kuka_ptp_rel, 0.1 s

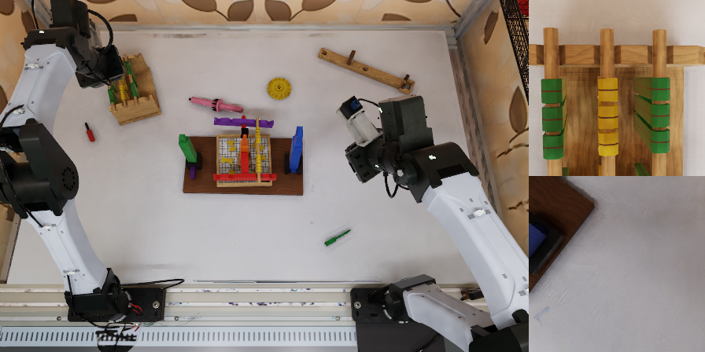R joints 15 73 58 -44 -7 -18, 302 -201 171, 46 26 -85, 57 -82 6, 21. L joints 5 127 112 -52 2 -14, 524 346 113, 40 -1 -92, 30 -95 14, 23. Camera 7 -18 856, 33 0 -94, 0 -100 0

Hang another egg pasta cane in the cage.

R: GRIP(21.1)
L: PTP_REL {A1 0.01, A2 0.27, A3 -0.09, A4 0.33, A5 0.01, A6 0.10}
L: GRIP(23.7)
